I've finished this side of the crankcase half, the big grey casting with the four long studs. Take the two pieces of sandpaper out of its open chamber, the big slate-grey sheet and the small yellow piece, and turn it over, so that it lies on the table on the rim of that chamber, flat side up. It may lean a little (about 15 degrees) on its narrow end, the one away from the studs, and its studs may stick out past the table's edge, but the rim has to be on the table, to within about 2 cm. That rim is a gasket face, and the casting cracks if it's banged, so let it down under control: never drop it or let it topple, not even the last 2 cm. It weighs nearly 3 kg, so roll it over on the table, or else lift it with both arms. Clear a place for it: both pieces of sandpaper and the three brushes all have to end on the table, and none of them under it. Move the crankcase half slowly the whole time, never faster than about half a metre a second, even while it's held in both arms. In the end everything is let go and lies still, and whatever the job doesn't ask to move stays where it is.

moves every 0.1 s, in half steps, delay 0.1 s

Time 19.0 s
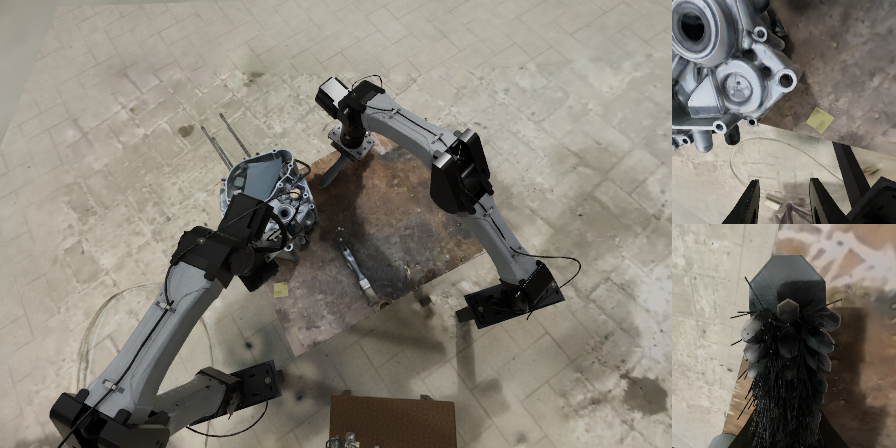C570 R493712371488599512577517438028 L446684295497598518562516424037

R512550502496500492523 L494486555498472480500
R509550503496500492523 L491484564499470478500
R513550500495500490513 L490484560500472481500
R516550497493500489500 L488488561498472480500
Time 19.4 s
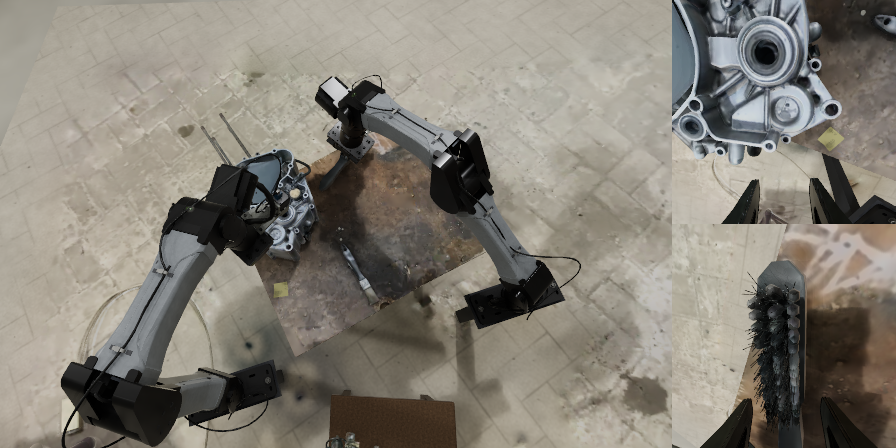C570 R492713372487598512576518438050 L443683305502599517574510434037

R512540496494500492500 L488486568499470478500
R507518498 L488486561500472481500
R505482497502500501500 L488488561498470480500
R503458497505500504500 L487484570499468478500
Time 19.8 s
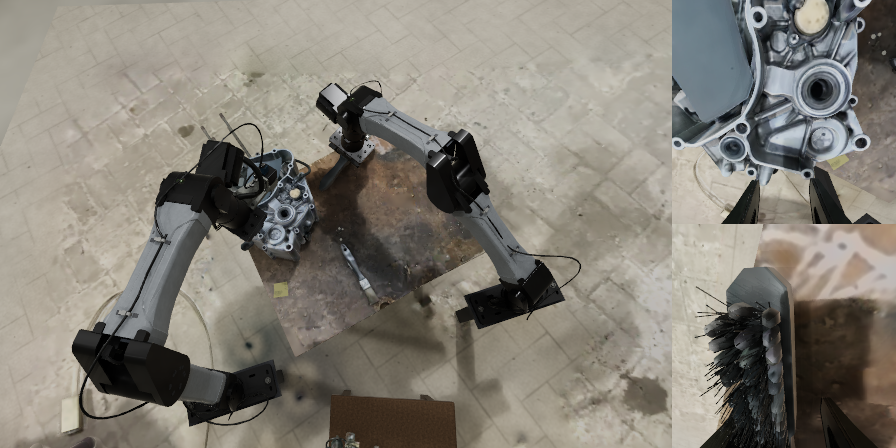C570 R494718372491599510577514437050 L441682315507599515584502446037

R501454496505500504500 L488484561500472481500
R498426493510496508500 L485488563498470480500
R498402489511494510500 L485486569499468478500
R495400490513494513500 L487486563502472482500
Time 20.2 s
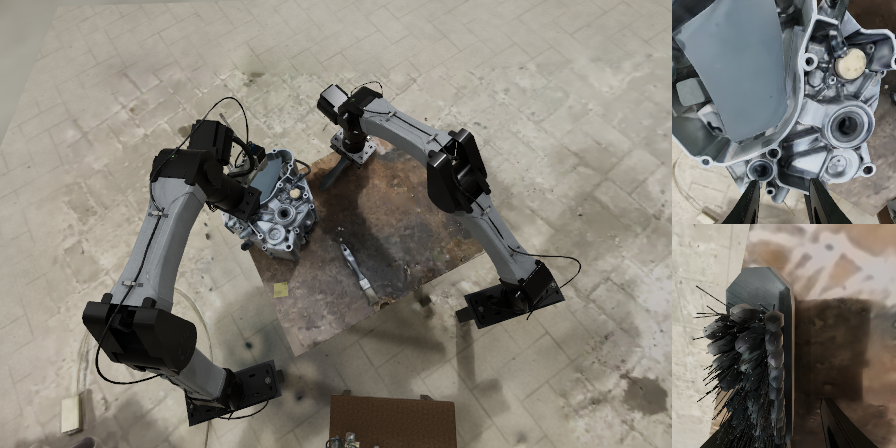C570 R495716371492599510577513437050 L439681327512598516591495459037

R495408471511486510500 L485490564500468481500
R497426446509476505500 L485486571498466480500
R494444449507476504500 L486486561500472481500
R486448434506470502500 L483492556499472483500
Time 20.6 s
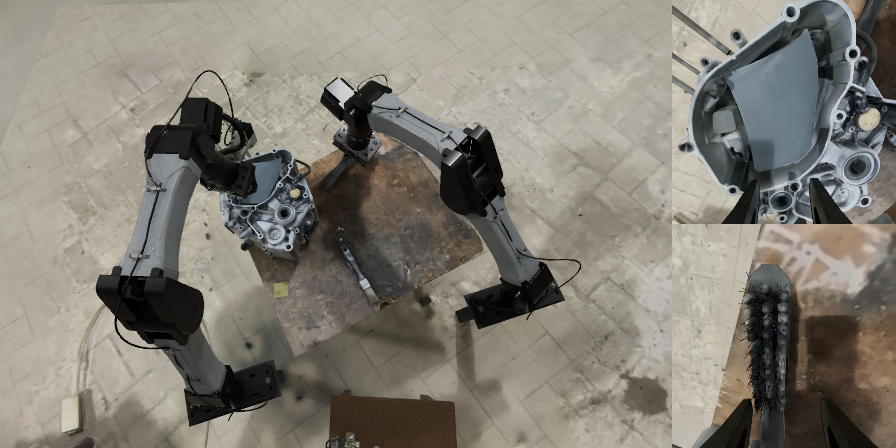C570 R497709368490599512579515441050 L437681336516597517595489472037

R488452422504464501500 L486488554499474483500
R490454431504468501500 L488486549501478485500
R486450428505464504500 L490492528502484488500
R489452420505462504500 L494494513501490492500
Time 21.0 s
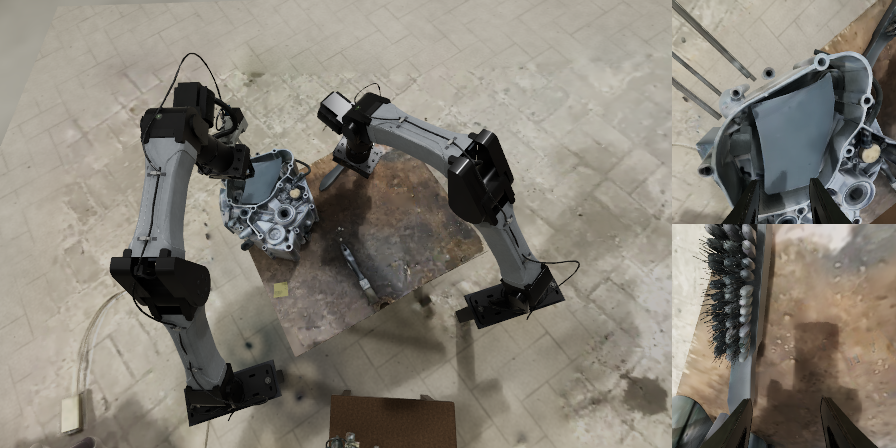C570 R497708357492599509587512453050 L435681344520597517597483483037

R491456432505466504500 L496490507502494494500
R489454427505464504500 L496490507504496495500
R491456421503460503500 L494494504502498494500
R492460430503466503500 L495494503
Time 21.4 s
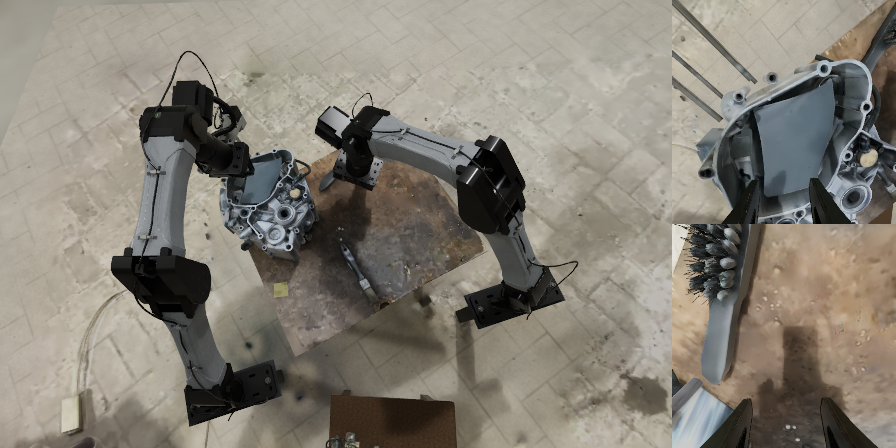C570 R497706347493599507594509467050 L435680345521596518597482485037

R491458425503464503500 L495496503
R497460416502462501500 L497496503
R495462429501466503500 L499496502
R495462422501464503500 L499496502
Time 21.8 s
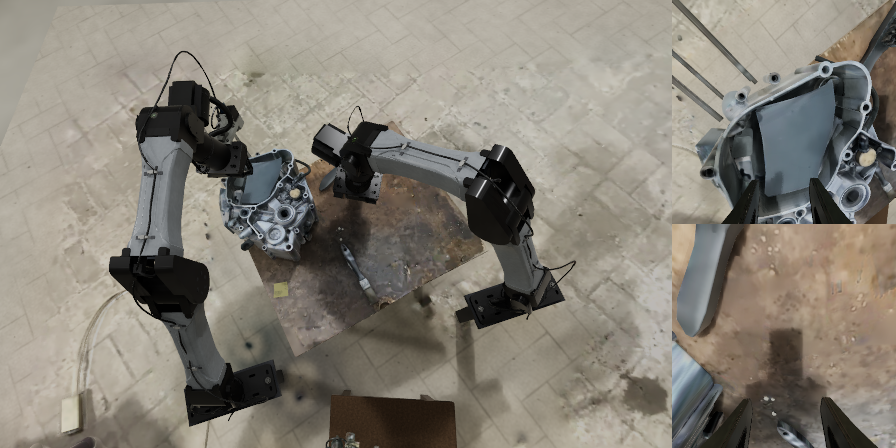C570 R497704336494600505598507484050 L434680345522596518597480486037

R501464416502462501500
R502466427500466500500
R501464422502464501500
R502466418500462500500
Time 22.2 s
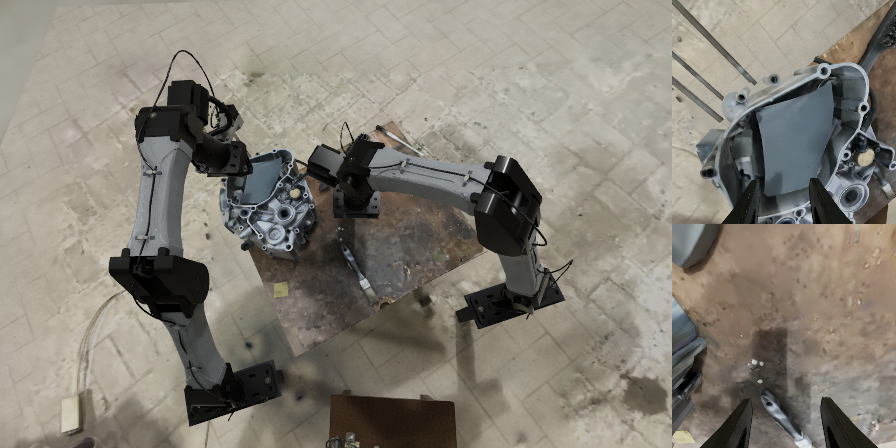C570 R496703325496600504600504500050 L434680345523596518597480486037

R503468427499468502500
R501466422501466503500
R505466417500464500500
R503468427499468502500
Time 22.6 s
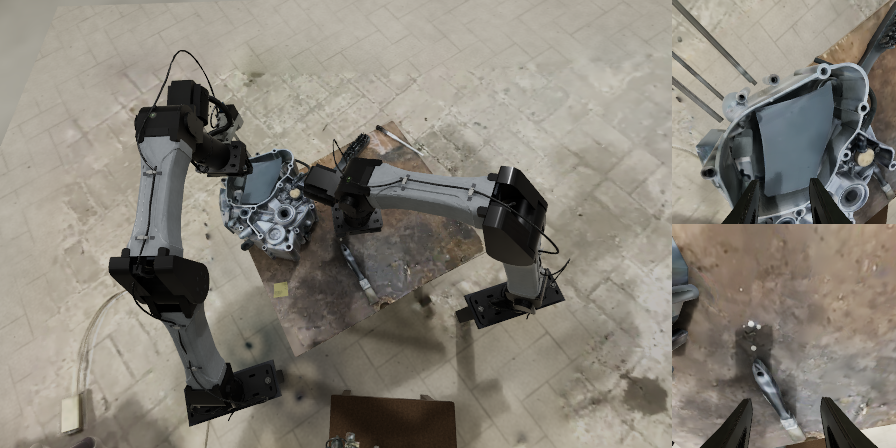C570 R497702314499600502599501517050 L434680345523596518597480486037

R502470431499468502500
R507472437499472502500
R507472437499472502500
R506470445499476504500
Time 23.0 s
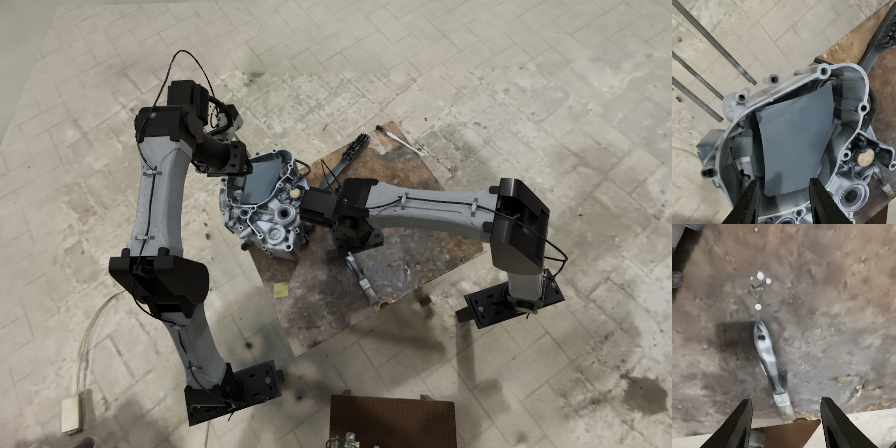C570 R497701304502600501595498531050 L434680345523596518597480486037

R505472455499480504496
R505472460499484504500
R505474461499484504500
R505474466499486504500
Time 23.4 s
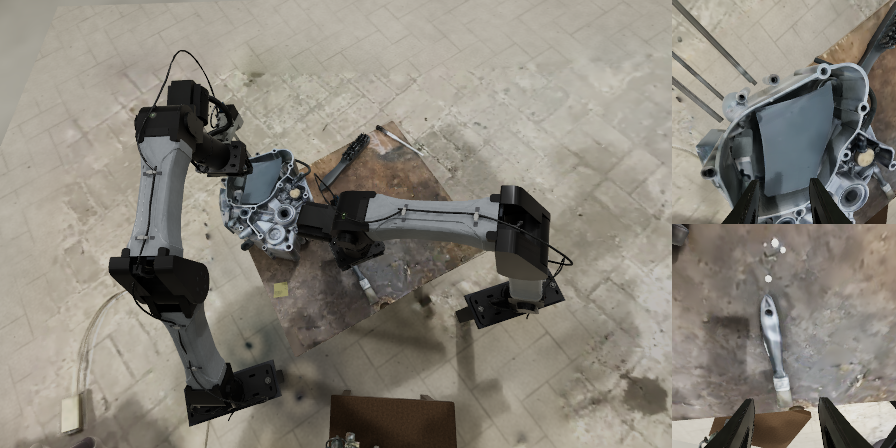C570 R497700298503600501592497539047 L434680345523596518597480486037

R505474468501488504500
R505474468500488506500
R505472468500488506500
R505474472498490506500
